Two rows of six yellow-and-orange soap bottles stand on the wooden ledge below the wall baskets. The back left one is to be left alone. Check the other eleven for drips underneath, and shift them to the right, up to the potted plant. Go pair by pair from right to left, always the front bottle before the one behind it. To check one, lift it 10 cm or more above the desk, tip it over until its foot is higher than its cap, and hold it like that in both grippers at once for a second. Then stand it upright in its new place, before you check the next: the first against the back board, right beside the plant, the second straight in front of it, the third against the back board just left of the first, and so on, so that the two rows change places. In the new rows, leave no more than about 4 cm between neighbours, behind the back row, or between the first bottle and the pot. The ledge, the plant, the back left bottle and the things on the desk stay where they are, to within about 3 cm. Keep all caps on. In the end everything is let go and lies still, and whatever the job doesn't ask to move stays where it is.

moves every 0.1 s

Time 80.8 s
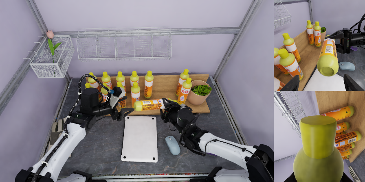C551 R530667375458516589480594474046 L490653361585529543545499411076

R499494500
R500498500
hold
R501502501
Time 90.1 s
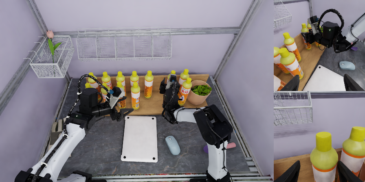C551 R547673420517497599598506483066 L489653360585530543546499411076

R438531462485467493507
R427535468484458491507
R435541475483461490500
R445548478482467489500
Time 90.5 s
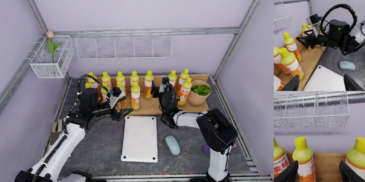C551 R528668413483494598598506517073 L489653360585530543546499411076

R465553482481478488500
R480553485482486488500
R490551488483492489500
R495549490483495489500
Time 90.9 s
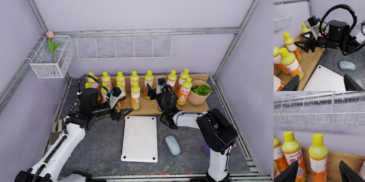C551 R521669411470496595595504530073 L489653360585530543546499411076

R498549490483497490500
R499549491483498490500
R500545491485499490500
R500539493487499492500
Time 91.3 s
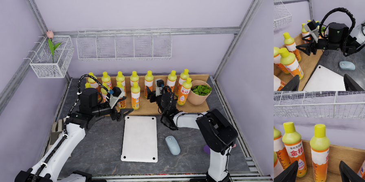C551 R520675410468504595595502532073 L489653360585530543546499411076

R501529495490499494500
R501520498492500495500
R502513499495500497500
R502507500497501498500
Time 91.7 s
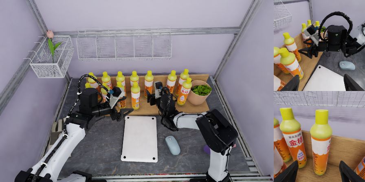C551 R521681409468512594595500532073 L489653360585530543546499411076

R501502500
hold
hold
R500498500
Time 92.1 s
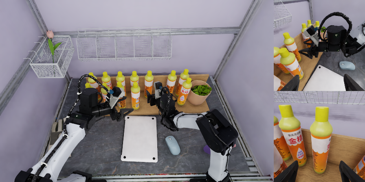C551 R521681408468513594595500532073 L489653360585530543546499411076

R500498500
R500498500
hold
R500498500
hold
R501498501
R501498501
R501498501
R501498501
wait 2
R500498504
R499499508
R494499524
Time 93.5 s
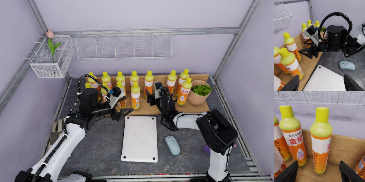C551 R520680409468512594595500532073 L489653360585530543546499411076

R490499539500502500500
R485506552
R487523555495503497500
R492533543492502496500
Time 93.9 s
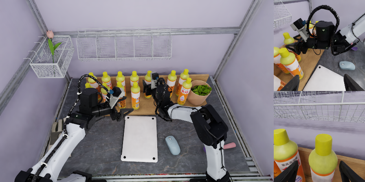C551 R515673423470504595595502530073 L489653360585530543546499411076

R495534530492501495500
R498530516492500496500
R499525510494500496500
R501524508494500497500
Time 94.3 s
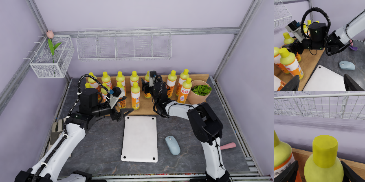C551 R514676427470507595596502530073 L489653360585530543546499411076

R501524507495500497500
R501523507495500497500
R501523507495500497500
R501521506495500497460
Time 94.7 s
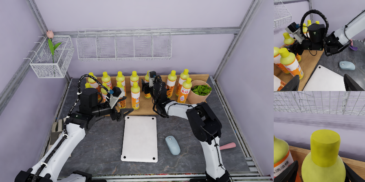C551 R514679428471510595596501529064 L489653360585530543546499411076

R501515504496500498460
R500505501498500499460
R499505500499500500460
R500505500499500500460
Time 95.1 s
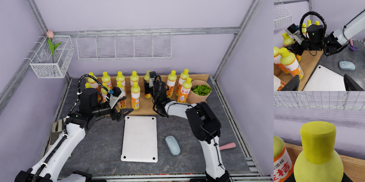C551 R514680429471512595596500529046 L489653360585530543546499411076

R500505500499500500460
R500505500
R500505500
R500504500
R500502500
R500499500500500500490
R500484500502500500490
R500468500503500501490
R500460499503500501490
R501452498504500501490
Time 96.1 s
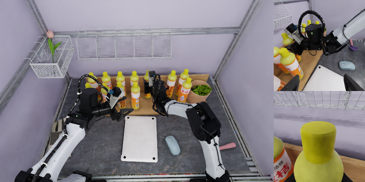C551 R514680430471514595596500529046 L489653360585530543546499411076

R505452485505500502490
R509452472506500503490
R515452450506498505490
R520451435506497507490
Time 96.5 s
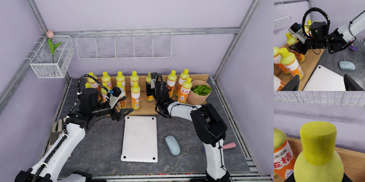C551 R517681424472518594596499529046 L489653360585530543546499411076

R519449425503496520490
R516447422499495533490
R515446423493497550490
R513444424489499563490
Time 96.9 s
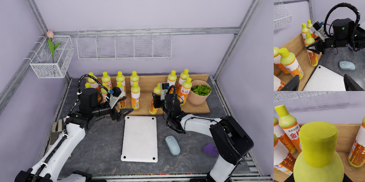C551 R527681398468527591594523526046 L489653360585530543546499411076

R511443428487502571490
R509441433487506576490
R505435454487510579490
R502432472487513581490
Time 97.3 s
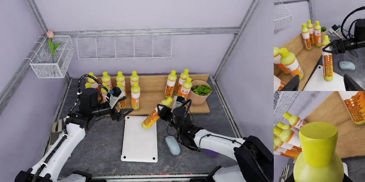C551 R530682377460532586567574503046 L489653360585530543546499411076

R501434490487516581490
R501439496486516580490
R500442498489514571490
R499440499494512563490
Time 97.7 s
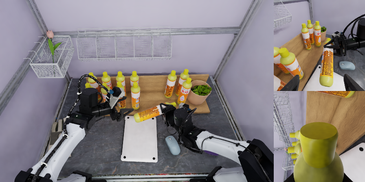C551 R531681376460533586516595471046 L489653360585530543546499411076

R499439499502509548490
R499438499508506536490
R499438499513503526490
R498438499515502521490
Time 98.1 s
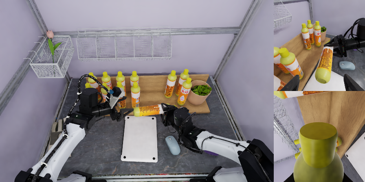C551 R531682376460533586494592462046 L489653360585530543546499411076

R498437499516501519490
R498437499517501518490
R498439500517501516490
R498446501516501514490
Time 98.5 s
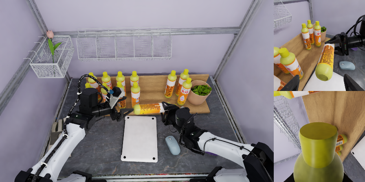C551 R531675375459527587487593465046 L489653360585530543546499411076

R498456502514501511490
R498467503511500508490
R498476503509500506490
R498481503507500504490
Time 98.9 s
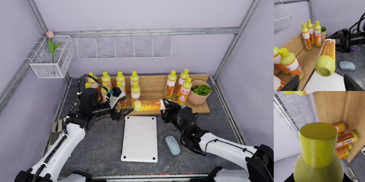C551 R530669375458518589481594472046 L489653360585530543546499411076

R499485502505500503490
R499490502503500502490
R499494501
R500496501
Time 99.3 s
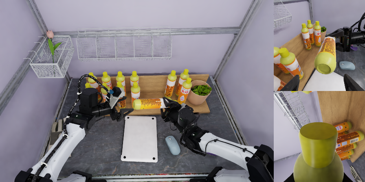C551 R530667376458514590479594475046 L489653360585530543546499411076

R500497501
hold
R500498501
R500498501 L503502500500501500500
L506504500
L519509502500506500500
L531514506500509500500
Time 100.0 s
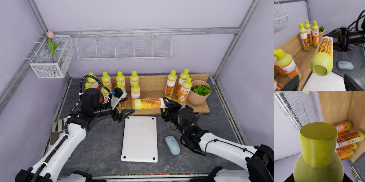C551 R530666376458514590479594475046 L493654359587530540542499409076

L539517513500511500500
L542513517502511499500
L531500516505508498500
L521489514507505497500
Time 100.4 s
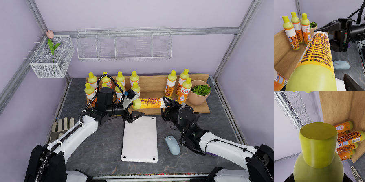C551 R530666376458514590478594476046 L504663361590534528532493405076

L510484511508503497460
L506485509507501498460
R500502499 L505489507505501498476
R500504500 L506491503504503498491
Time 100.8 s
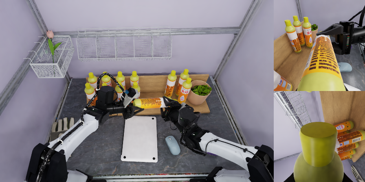C551 R530665376458513590478595476046 L504661363590532530533496406041

R500504500 L506491503504503498492
R500504500 L506492503504503498493
R500504500 L506492503504502498493
R499503500 L505492502504502498490
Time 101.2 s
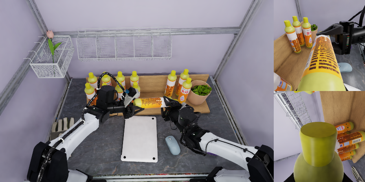C551 R531665376459513590478595476046 L505661364590532529532496405041

R499503499 L504492501504501499490
R499503499 L503492501504501499490
R498504499 L503492500504501499490
R498504499 L502493501503501499490
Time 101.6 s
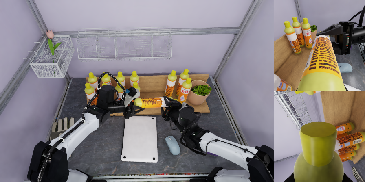C551 R531665376459513590478595477046 L505661364590532528531496405041

R498504499 L502493500503501499490
R497505499 L502494500
R497505499 L501494500
R497506499 L501494500
R497506499 L501495500
R497506498 L501495500
R497506498 L501495500
R497506498 L501495500
R497506498 L501495500
R497506498 L501495500
R497506498 L500495500
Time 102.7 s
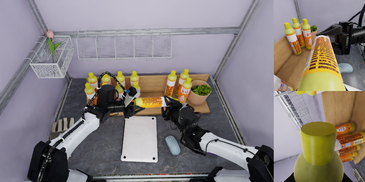C551 R531664377460512591477595477046 L506660364591531528530498405040

R497506498 L500496500501500499536
R497506498 L500496500501500499536
R497506499 L499499500500499500523
R501502501 L492512502495497502500
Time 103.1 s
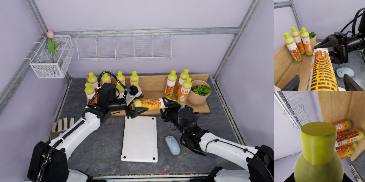C551 R529666375457515589479594474046 L508655363593525527527504404075

R504499503 L491516502493496503500
R504497503 L492516501493496503500
R504497502 L491516500493497503500
R503497502502501500490 L490513499494497503500
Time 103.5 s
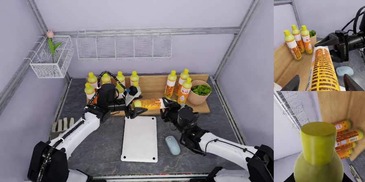C551 R529667375457515589480594474046 L507657364592527527528501404075

R505497502507501491490 L475504494496497502500
R506497502511501482490 L462495488498498502500
R514497502517503465490 L446489484499497501500
R521498501522506452490 L441487480499497501500
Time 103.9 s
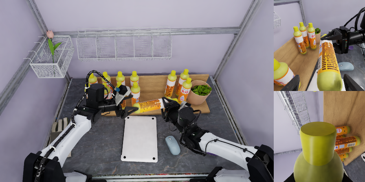C551 R531666376459515590499599483046 L493653363590528534535502406075

R530499501524509442490 L449495483497495500500
R536499500524511436490 L459503487495493500500
R540497503523512433490 L470508492494493500500
R541494506521512431490 L475509496495492500500
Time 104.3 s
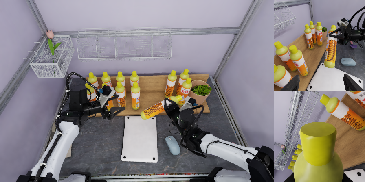C551 R538668377474515595556583502046 L479651361586528543545502411075

R541495521518512430490 L483507497496494500500
R542498534515513429490 L490507497497496500500
R535503549512512434490 L496506497497498500500
R524503557508508439490 L498506498497499500500
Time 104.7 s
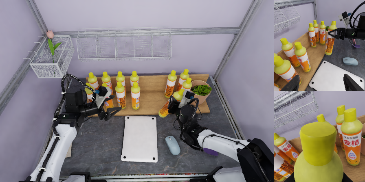C551 R550672388494515599595530502046 L475651361584528547548502412075

R512495559507503457490 L498506499497499500500
R504487558508500473490 L498506499497499500500
R499487546508498486490 L499506499497499500500
R497493535506497493490 L499506499497499500500
